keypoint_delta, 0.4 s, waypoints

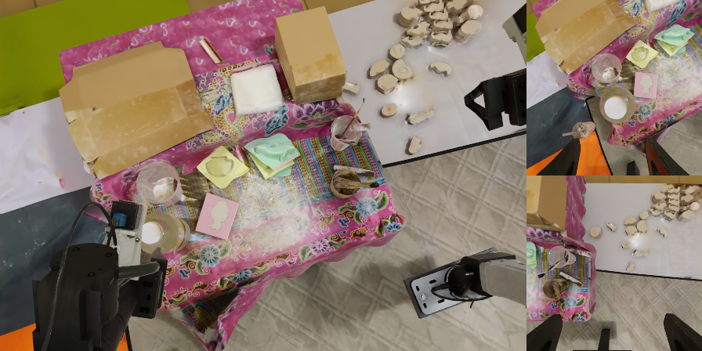R 356 533 269, -16 88 44, 95 0 33, 92. L -180 551 32, -3 82 58, 98 14 -15, 60. Camera 843, 0 97 25, 100 0 0

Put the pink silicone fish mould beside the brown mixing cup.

L580584492451494516519457542
